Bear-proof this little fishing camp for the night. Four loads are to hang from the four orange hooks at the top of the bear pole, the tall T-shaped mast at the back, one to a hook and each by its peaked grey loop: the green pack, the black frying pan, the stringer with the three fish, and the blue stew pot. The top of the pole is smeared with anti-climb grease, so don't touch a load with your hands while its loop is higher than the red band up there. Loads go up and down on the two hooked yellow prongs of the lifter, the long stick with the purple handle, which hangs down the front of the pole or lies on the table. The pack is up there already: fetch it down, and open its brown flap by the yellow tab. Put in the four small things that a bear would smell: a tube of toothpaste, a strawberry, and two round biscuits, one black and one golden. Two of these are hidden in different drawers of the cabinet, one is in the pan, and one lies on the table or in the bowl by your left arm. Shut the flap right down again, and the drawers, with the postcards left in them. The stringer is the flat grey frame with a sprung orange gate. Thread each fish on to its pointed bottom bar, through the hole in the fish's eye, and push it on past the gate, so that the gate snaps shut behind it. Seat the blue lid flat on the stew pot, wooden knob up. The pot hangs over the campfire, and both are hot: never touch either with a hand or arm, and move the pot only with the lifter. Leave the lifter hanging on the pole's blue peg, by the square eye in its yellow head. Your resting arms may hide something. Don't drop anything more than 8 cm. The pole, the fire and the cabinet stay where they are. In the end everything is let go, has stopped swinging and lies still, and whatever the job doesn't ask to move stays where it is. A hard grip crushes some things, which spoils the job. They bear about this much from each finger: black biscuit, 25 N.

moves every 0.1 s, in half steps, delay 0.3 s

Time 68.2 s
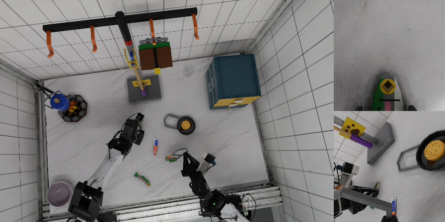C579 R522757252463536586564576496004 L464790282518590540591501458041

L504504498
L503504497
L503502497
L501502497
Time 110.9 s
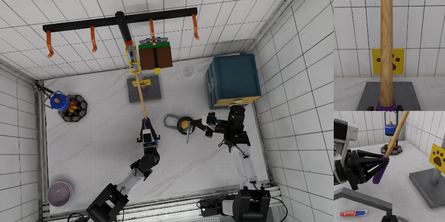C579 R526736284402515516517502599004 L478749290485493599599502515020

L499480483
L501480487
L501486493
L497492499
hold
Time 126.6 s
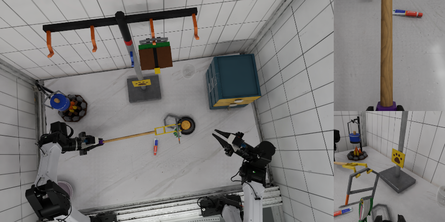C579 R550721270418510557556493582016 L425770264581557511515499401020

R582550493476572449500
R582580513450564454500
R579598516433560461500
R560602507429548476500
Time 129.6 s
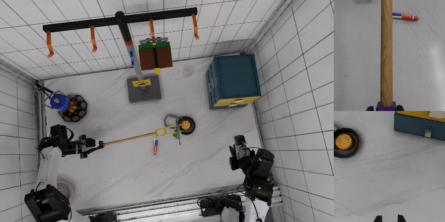C579 R572745258479577560595501531016 L426768260581557513518497402020

L501468462502452504490
L498478466502450506490
L497486468501450506490
L496494469501448508490
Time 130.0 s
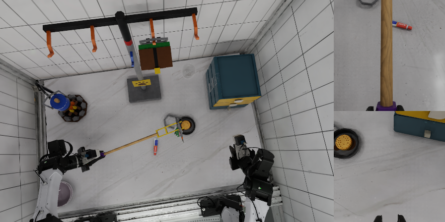C579 R572745258479577560595501531016 L430760248577558526534497406020

L493500473500448511490
L490502476502446510490
L488502481504446509490
L484496487507446506490
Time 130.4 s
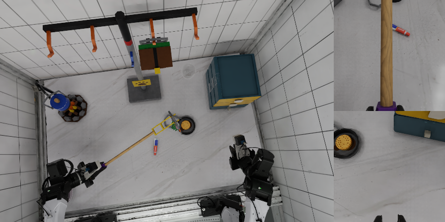C579 R572745258479577560595501531016 L433757236570558541553495416020

L480488493509444505490
L477476501512444502490
L473468507516444502490
L470458515521444498490
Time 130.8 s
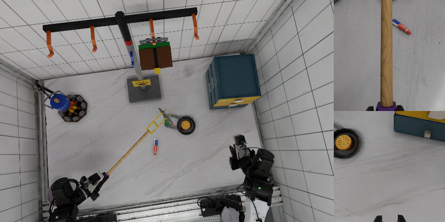C579 R572745258479577560595501531016 L435757226560560554570495428020

L467450519523442497490
L463438525526444495490
L458430529526444495490
L453422533531442496490
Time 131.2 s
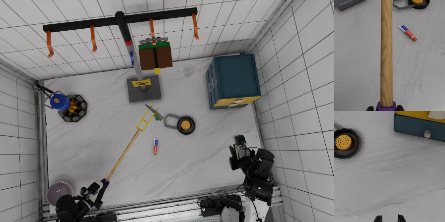C579 R572745258479577560595501531016 L437753221550555567582497442020

L451412534535442496490
L449394539540444496490
L446378541546442495490
L443362544550440494490
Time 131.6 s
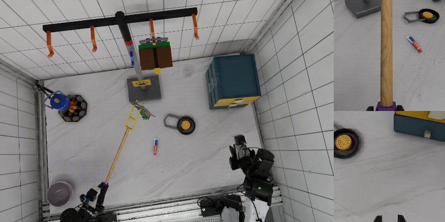C579 R572745258479577560595501531016 L437748218541549577589497455020

L444352542555442492490
L445368543551448491490
L443360544552446489490
L446350541555446487490
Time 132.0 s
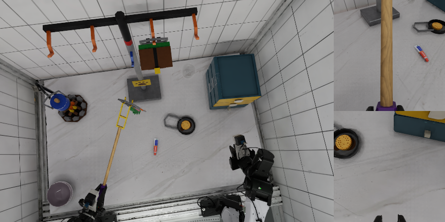C579 R572745258479577560595501531016 L436742218532544584593500464020

L453358538553454486490
L454354539552454484490
L453352542551450482490
L462348544549452481490
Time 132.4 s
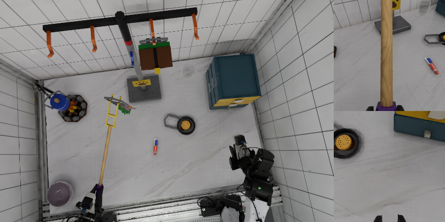C579 R572745258479577560595501531016 L435734220523537590596505473020

L465364539545456478490
L463366540543456477490
L471372543539460474490
L480370550536462472490
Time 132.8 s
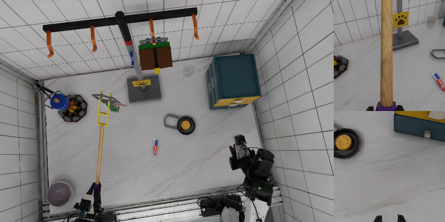C579 R572745258479577560595501531016 L434725223516529594598509481020

L485374556531462471490
L488378558529464470490
L485390550529468472490
L478400540530468474490
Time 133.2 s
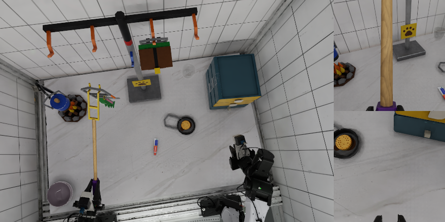C579 R572745258479577560595501531016 L435718228509525596599509488020

L474406531530470474490
L471406530531470476490
L470406532531470476490
L470408532530470478490
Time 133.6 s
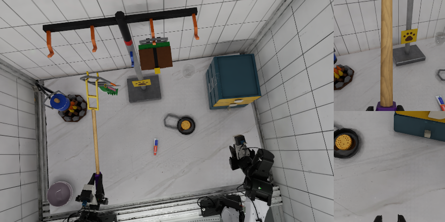C579 R572745258479577560595501531016 L438714233507527596599506491020

L471412528530470478490
L471414523531472480490
L469418518531472480490
L468418516531472480490
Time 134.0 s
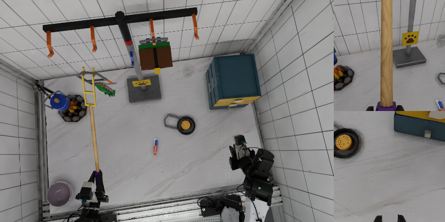C579 R572745258479577560595501531016 L438712235506527596600505493020

L468418516531472480490
L468418516531474480490
L470424515530476483490
L473436514526478484490
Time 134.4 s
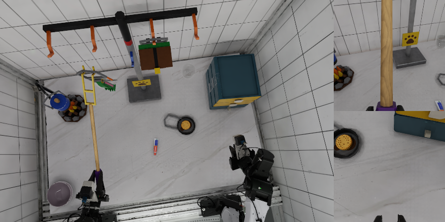C579 R572745258479577560595501531016 L438712235505527596600504494020

L476450510521482489490
L482462508516486491490
L487474506512490493490
L494482502509494496490
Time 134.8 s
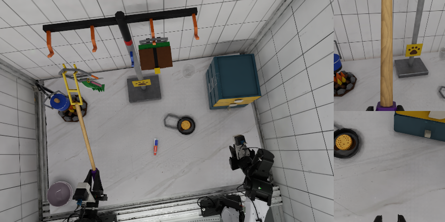C579 R572745258479577560595501531016 L437706237500520598600500500020

L499492503
hold
L504508500
L506510499497504503490
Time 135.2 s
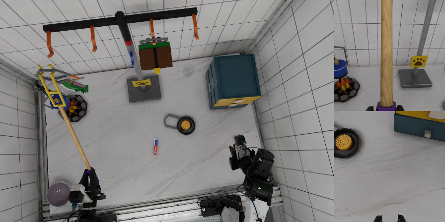C579 R572745258479577560595501531016 L434701238495514599600496506020

L506512499495504504490
L506512499495504504490
L506512499495504504490
L506512499495504504490
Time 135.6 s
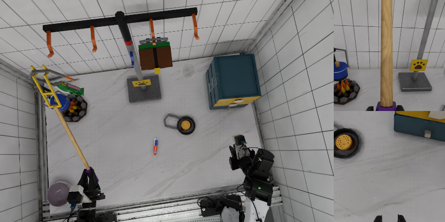C579 R572745258479577560595501531016 L434700238494512599600495507020

L504512500
L502510499
L502508499
L500506500
